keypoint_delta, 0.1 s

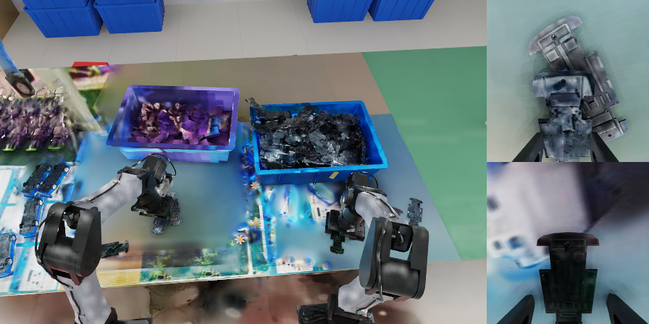R 304 918 346, 0 100 -1, 97 0 -24, 69. L -277 909 410, 5 100 3, 98 -4 -21, 45. Camera 932, -1 83 56, 100 1 0

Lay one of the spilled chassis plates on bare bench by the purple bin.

R501503502503500497495500501 L497461499496497529516496525
